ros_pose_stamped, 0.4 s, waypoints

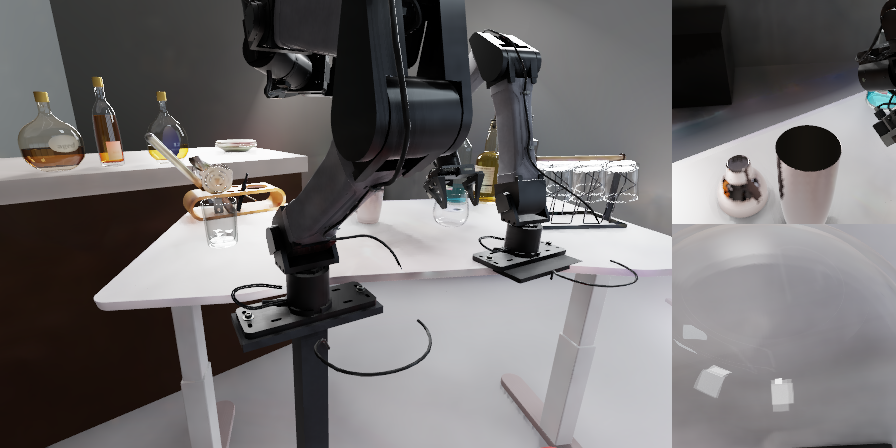R 205 -260 65, -50 5 -86, -13 -99 1, 91. L 215 113 325, 65 -74 -21, -75 -66 0, 92. Camera -427 393 276, 86 -42 -30, -44 -90 0
right_pose: {position: {x: 0.2052, y: -0.2601, z: 0.0646}, orientation: {x: -0.963, y: 0.064, z: 0.262, w: 0.011}}
right_gripper: {position: 0.0914}
left_pose: {position: {x: 0.2147, y: 0.1134, z: 0.3253}, orientation: {x: 0.706, y: -0.322, z: 0.575, w: 0.259}}
left_gripper: {position: 0.0920}

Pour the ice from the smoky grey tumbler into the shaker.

right_pose: {position: {x: 0.1981, y: -0.2582, z: 0.1190}, orientation: {x: -0.987, y: 0.064, z: 0.150, w: 0.006}}
right_gripper: {position: 0.0920}
left_pose: {position: {x: 0.2330, y: 0.1401, z: 0.2986}, orientation: {x: 0.790, y: -0.290, z: 0.507, w: 0.186}}
